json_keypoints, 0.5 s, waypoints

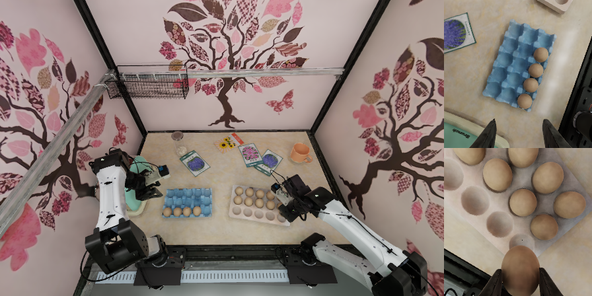R 154 -226 114, 21 11 -97, 59 -81 4, 38. L 209 307 219, 17 -44 -88, -93 -36 1, 50. Camera -131 43 888, 64 0 -77, -1 -100 -1
{"right": {"points": [129.3, -238.9, 230.2, 137.2, -202.3, 112.6, 171.4, -248.8, 114.7]}, "left": {"points": [189.3, 360.0, 324.4, 176.8, 294.3, 218.9, 241.6, 319.5, 218.4]}}

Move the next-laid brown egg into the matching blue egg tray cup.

{"right": {"points": [176.4, -24.5, 248.7, 159.1, -2.1, 129.1, 198.0, -38.0, 128.5]}, "left": {"points": [189.3, 360.0, 324.3, 177.2, 294.3, 218.8, 241.3, 319.2, 218.4]}}
